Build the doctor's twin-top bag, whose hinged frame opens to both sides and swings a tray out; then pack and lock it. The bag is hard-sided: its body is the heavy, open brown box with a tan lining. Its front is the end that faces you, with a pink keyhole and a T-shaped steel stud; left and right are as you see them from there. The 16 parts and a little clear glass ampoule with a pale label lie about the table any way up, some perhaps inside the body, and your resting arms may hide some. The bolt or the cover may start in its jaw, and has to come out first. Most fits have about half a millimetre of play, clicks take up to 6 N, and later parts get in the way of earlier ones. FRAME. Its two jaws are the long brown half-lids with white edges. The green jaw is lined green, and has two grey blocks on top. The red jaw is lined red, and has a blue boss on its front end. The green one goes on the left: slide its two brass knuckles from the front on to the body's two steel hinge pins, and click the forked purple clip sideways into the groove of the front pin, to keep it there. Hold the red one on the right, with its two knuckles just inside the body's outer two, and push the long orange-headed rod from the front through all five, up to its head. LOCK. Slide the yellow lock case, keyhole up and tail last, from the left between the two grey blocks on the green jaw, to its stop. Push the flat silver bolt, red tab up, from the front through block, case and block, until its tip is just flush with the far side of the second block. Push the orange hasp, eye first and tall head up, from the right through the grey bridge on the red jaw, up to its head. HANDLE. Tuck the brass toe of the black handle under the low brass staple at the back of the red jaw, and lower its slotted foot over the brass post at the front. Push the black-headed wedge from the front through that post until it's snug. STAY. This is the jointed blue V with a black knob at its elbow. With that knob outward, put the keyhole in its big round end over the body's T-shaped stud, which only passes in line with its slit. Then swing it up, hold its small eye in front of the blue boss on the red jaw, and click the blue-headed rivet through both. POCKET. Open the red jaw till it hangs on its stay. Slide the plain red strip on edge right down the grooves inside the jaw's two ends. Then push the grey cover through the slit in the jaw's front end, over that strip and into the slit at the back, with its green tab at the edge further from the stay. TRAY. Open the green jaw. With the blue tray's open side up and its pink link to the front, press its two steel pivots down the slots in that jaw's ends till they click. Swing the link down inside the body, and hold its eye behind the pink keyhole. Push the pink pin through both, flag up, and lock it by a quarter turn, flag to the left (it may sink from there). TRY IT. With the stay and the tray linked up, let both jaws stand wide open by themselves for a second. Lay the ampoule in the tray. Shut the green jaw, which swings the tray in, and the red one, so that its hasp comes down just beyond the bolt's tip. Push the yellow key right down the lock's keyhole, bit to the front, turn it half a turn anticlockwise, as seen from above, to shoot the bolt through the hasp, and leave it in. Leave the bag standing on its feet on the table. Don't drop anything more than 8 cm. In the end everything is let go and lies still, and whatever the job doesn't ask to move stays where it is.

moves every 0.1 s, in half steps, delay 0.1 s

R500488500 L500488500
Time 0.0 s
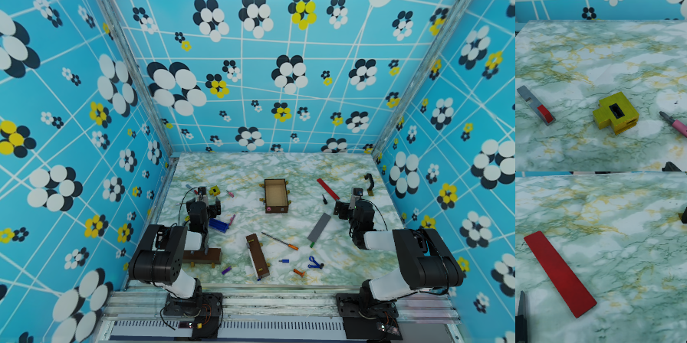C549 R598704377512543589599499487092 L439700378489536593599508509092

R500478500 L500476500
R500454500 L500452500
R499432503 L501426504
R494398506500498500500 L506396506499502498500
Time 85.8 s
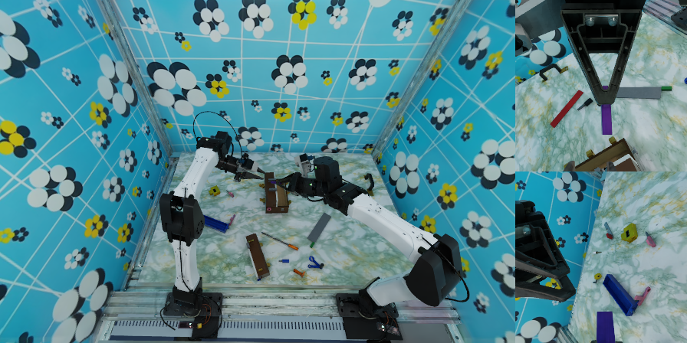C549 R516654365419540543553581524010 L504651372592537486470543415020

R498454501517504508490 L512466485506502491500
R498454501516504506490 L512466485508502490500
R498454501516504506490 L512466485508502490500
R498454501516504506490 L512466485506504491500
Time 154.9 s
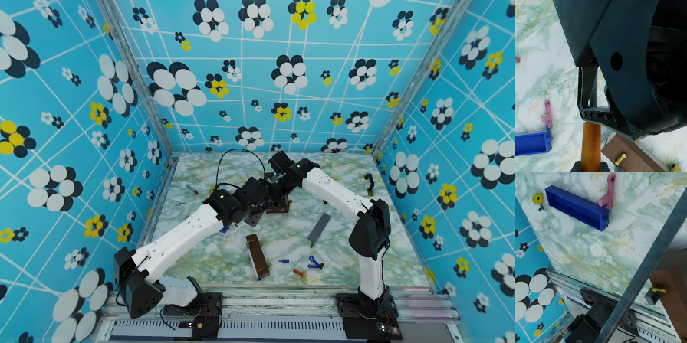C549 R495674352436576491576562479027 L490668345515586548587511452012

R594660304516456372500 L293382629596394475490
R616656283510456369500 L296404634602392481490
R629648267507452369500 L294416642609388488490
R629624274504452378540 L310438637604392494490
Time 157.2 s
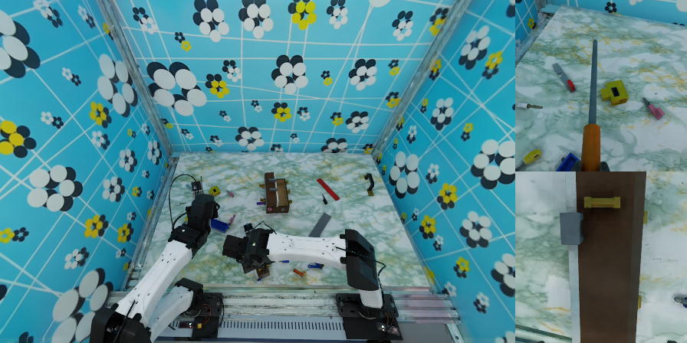C549 R498700312499597522594494533070 L443675359477550583597502525012

R496486508509500503500 L503504501
R497488507507500503500
R496488505
R498490504
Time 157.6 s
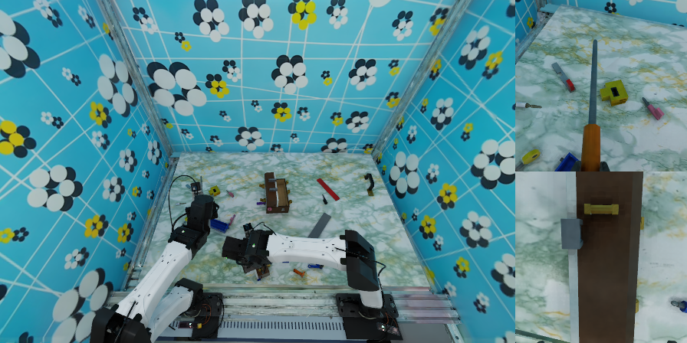C549 R498700313499597526594492534070 L443676359478550584597500525012

R497490502
R497490502
R497490502
R497490502
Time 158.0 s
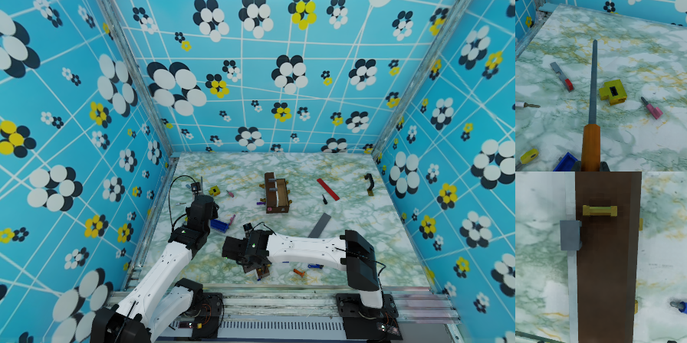C549 R498700313499597526594492534070 L444676359478550584597500525012

R497490502
R497490502
R497490502
R497490502
R497490499
R496500508
R497510517
R495530525
R495544529
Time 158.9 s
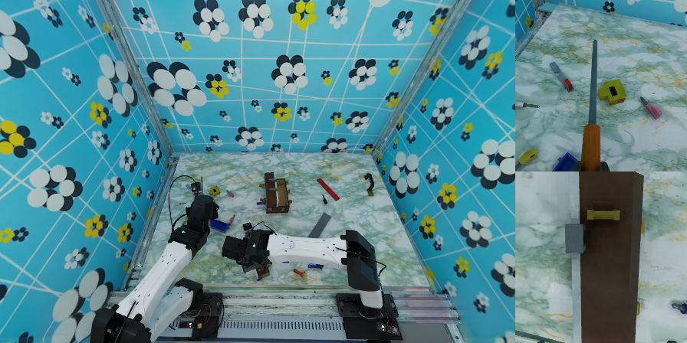C549 R497699313497596527594493534070 L444676359479550584597500525012

R500548526
R501554523
R501556516498498494500
R503560515497498492500
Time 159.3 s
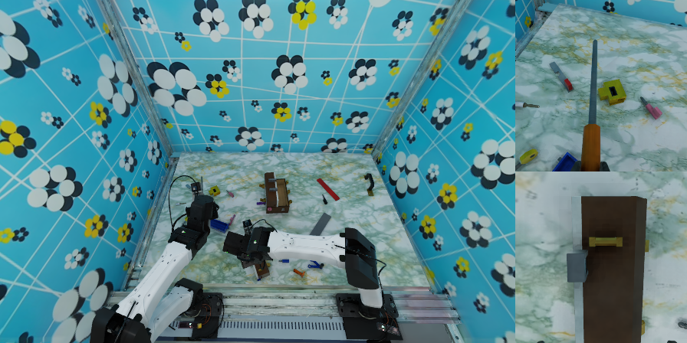C549 R496701317494596528594496533070 L444676359479550584597500525012

R506562513496498491500
R508556512496498491500
R508554509496500491500
R510556508496500491500
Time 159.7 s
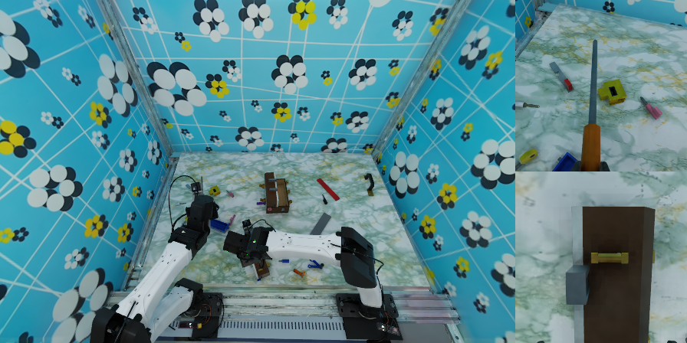C549 R495704319493596528594497533070 L444676359479550584597500525012

R510558508496500491500
R512556507496500491500
R512550504496498491500
R511544502496498491500
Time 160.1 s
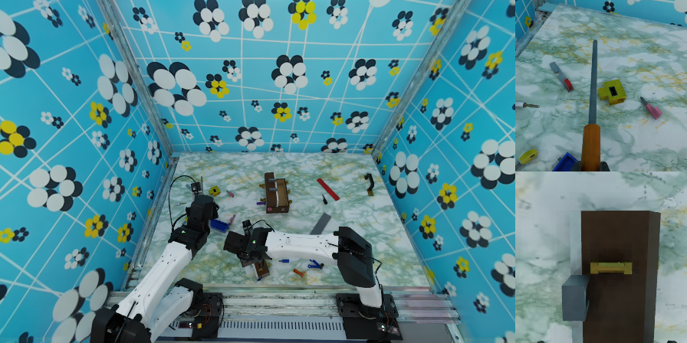C549 R495707320493596529594497533070 L444676359479550584597500525012

R513540501495498489500
R513538501495500489500
R513538501495500489500
R513538501495500489500
R513538501495500489500
R513536501496500491500
R513536501496500491500
R513536501496500491500
R513536501496500491500
R513536501496500491500
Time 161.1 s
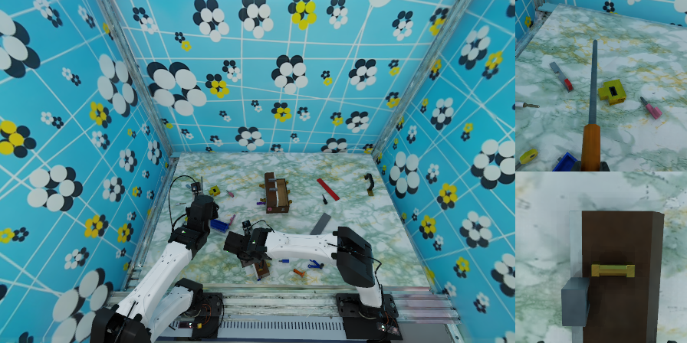C549 R495708320493596529594497534070 L444676359479550584597500525012

R513534501496500491500
R510524501496500493500
R503510501
hold
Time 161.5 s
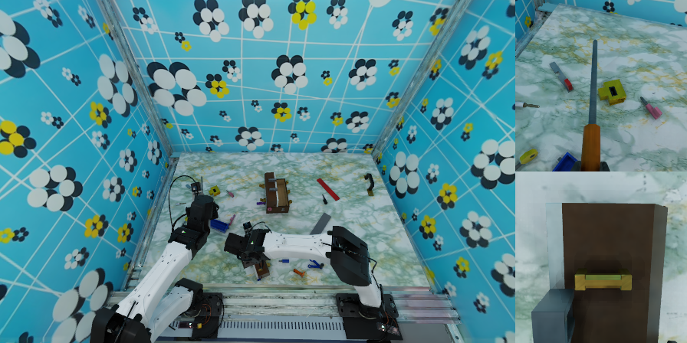C549 R496712320497596528594493533070 L444676359479550584597500525012

hold
hold
hold
hold
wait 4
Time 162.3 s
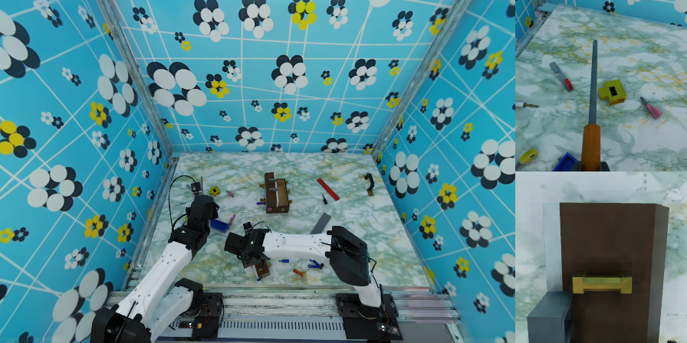C549 R496712320497596527594493534070 L444676359479550584597500525012

R498498497
R497498495500498500500
R497498495
R498498497
hold
hold
R498498497
R498498497
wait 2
R500498500500500500460
R500498500500500500460
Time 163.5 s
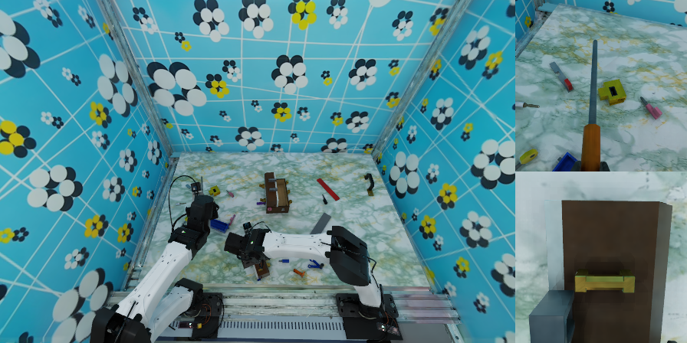C549 R496712320497596527594493534061 L444676359479550584597500525012

R500500500502500499460
R500498500500500500460
R500498500500500500460
R500500500500500500460
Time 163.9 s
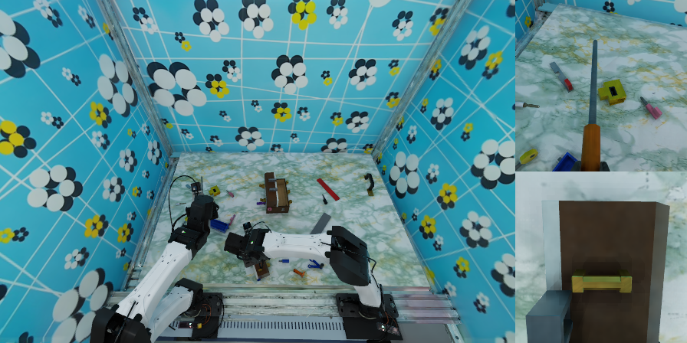C549 R496712320497596526594493534051 L444676359479550584597500525012

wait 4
R500486500
R500474500
R502450503
R502430511501502502490
R506398527499504503490
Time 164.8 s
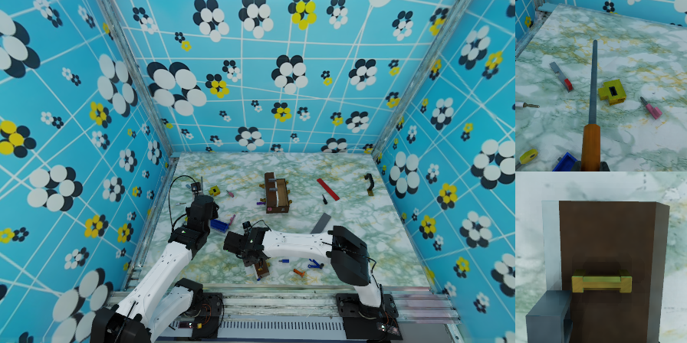C549 R496709320498597526594493534051 L444676359479550584597500525012

R510372541496506505490
R519360566493510507490
R531366576492512505490
R542386578489510505490
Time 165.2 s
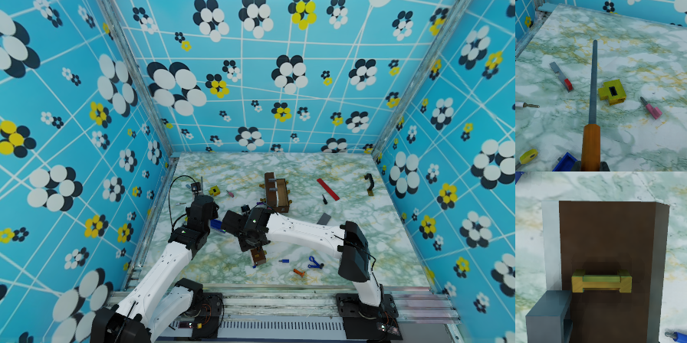C549 R494689328492596525595500530051 L444676359479550584597500525012

R545406576487508506490
R550420580490506511490
R550424587494506520490
R548440581498506523490
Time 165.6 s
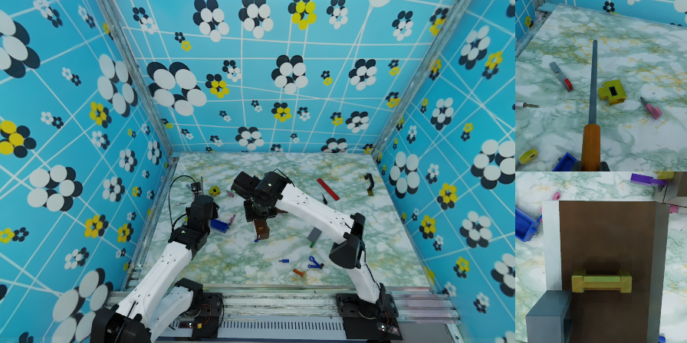C549 R500671346485596523597511521051 L444676359479550584597500525012

R539454575501504523490
R528460568504502524490
R510460548507498522490
R510460551511498524490
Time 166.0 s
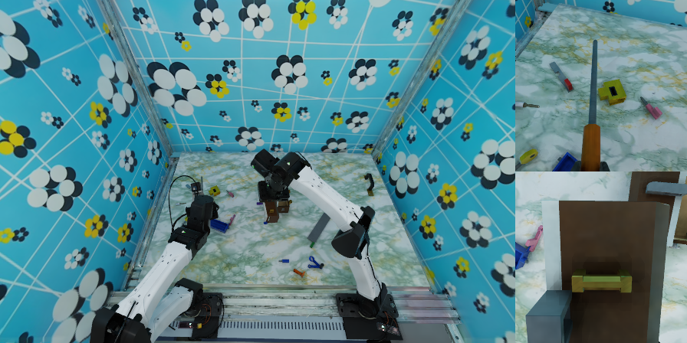C549 R508669357481596521598516515051 L444676359479550584597500525012

R515462562511500524490
R525466575510502527490
R523466564511504521490
R523474564510502519490
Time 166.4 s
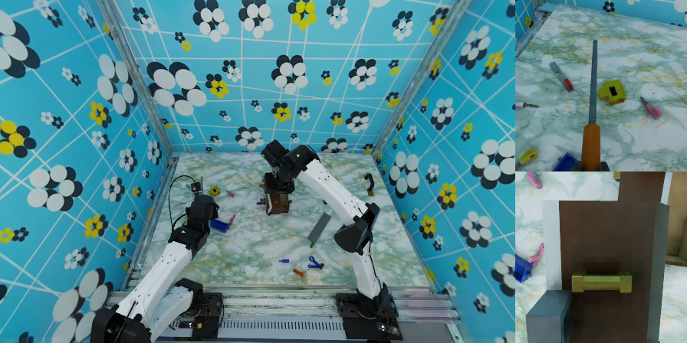C549 R513668366475594522597522513051 L444676359479550584597500525012

R522486560508500516490
R527494566505500518490
R520496559505502516490
R523508561504502514490
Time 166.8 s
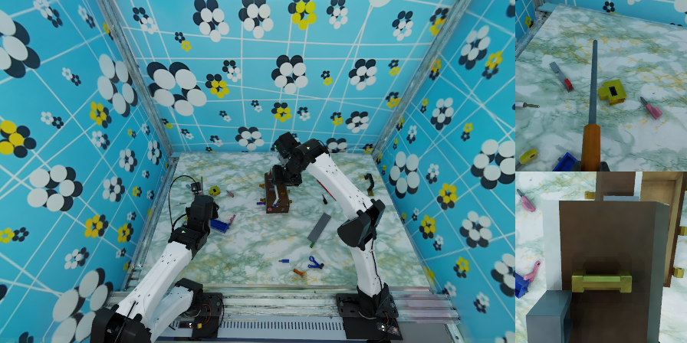C549 R520668375472593523596527510051 L444676359479550584597500525012

R521514558503500512490
R526520562502500513490
R518516550503500512490
R520526549502500511490
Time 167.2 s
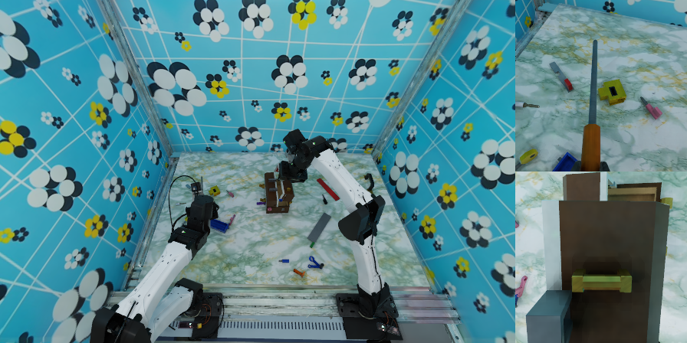C549 R527673382471593520596528506051 L444676359479550584597500525012

R516528542502500511490
R514536539499500510490
R508536533501498509490
R503534529504498509490
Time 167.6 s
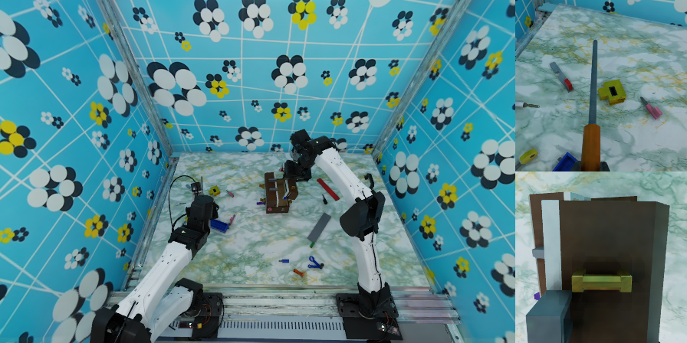C549 R532679387470594518595530503051 L444676359479550584597500525012

R495526525507498510490
R487518520509498511490
R487504520512498511490
R489492519512498511490
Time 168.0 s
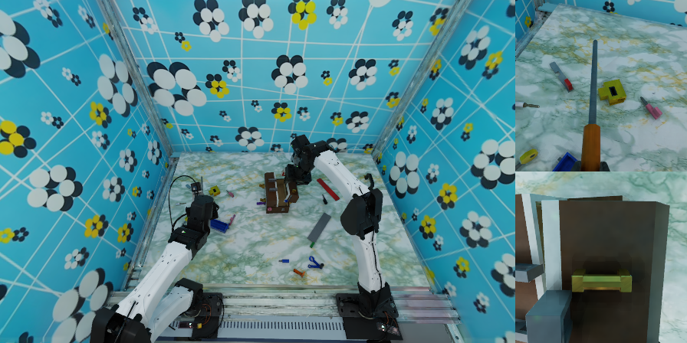C549 R533688389471595515596529502051 L444676359479550584597500525012

R488482518514498510490
R485480517515498512490
R484486513512498511490
R484486508511498510490
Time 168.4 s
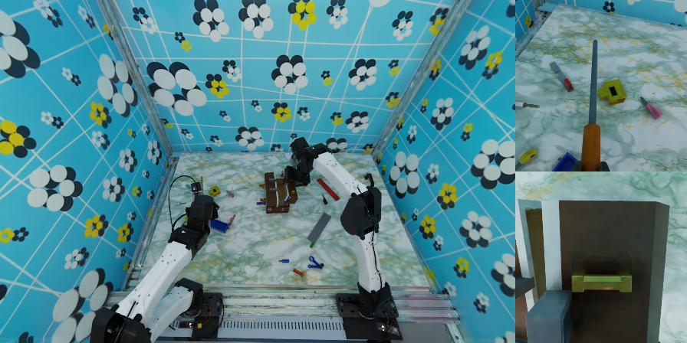C549 R533691390470594515595530502051 L444676359479550584597500525012

R482474509512498511490
R485468510514498510490
R489466509512500511490
R488464508511500510490
